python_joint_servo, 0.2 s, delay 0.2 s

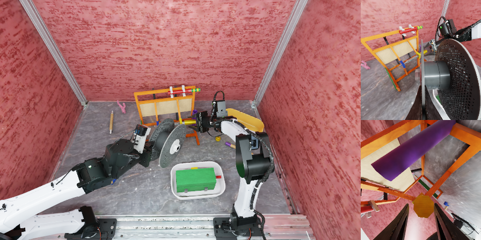R joints 8 110 75 -10 -46 90, 460 -120 144, 39 77 -51, -70 -11 -71, 46. L joints -56 60 52 -16 -21 -12, 246 47 277, 76 -51 -40, -54 -84 5, 3. Camera -131 -60 883, 63 -1 -77, -1 -100 0
right.servo_j([0.134, 1.916, 1.307, -0.178, -0.794, 1.572])
right.gripper.move(0.046)
left.servo_j([-0.986, 1.051, 0.905, -0.283, -0.360, -0.208])
left.gripper.move(0.003)

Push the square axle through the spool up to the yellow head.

right.servo_j([0.154, 1.945, 1.300, -0.117, -0.786, 1.595])
left.gripper.move(0.000)
